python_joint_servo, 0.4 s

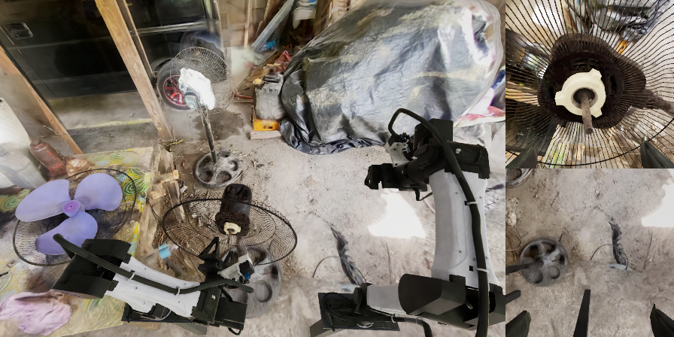R joints -14 78 99 -84 -6 -10, 279 -356 299, 46 1 -89, -2 -100 -2, 92. L joints -98 81 34 -50 -80 -34, 141 114 136, 98 -12 -17, -20 -44 -88, 79. Camera -122 0 812, 66 4 -75, 3 -100 -2
right.servo_j([-0.239, 1.368, 1.730, -1.472, -0.110, -0.182])
right.gripper.move(0.092)
left.servo_j([-1.713, 1.410, 0.588, -0.875, -1.400, -0.594])
left.gripper.move(0.079)

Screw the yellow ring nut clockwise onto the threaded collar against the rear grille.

finish()
